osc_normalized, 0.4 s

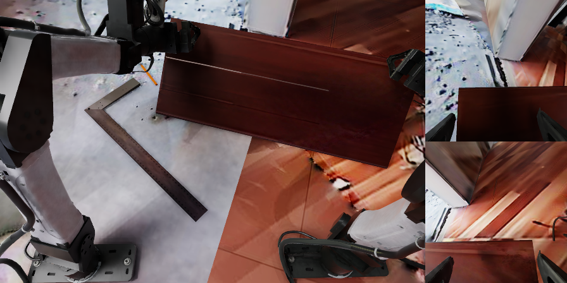R 355 -440 187, 90 0 -43, -18 -92 -36, 92. L 501 66 174, 76 -53 -38, -44 -85 30, 92. Camera -106 2 617, 54 -2 -84, -2 -100 1

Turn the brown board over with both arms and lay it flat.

[0.040, -0.012, 0.096, -0.074, -0.266, -0.003, -1.00, 0.064, -0.012, 0.086, -0.067, -0.227, -0.013, -1.00]
